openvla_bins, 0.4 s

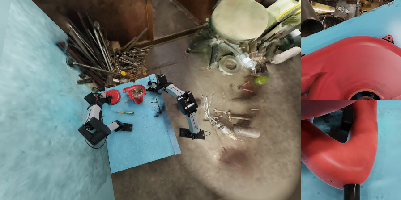R -15 -103 906, -84 18 51, 1 -94 35, 12. L -408 -41 877, 9 -45 89, 99 11 -4, 61. Camera 885, -7 -24 -97

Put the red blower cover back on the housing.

128 128 128 128 128 128 0 129 124 137 128 128 128 172
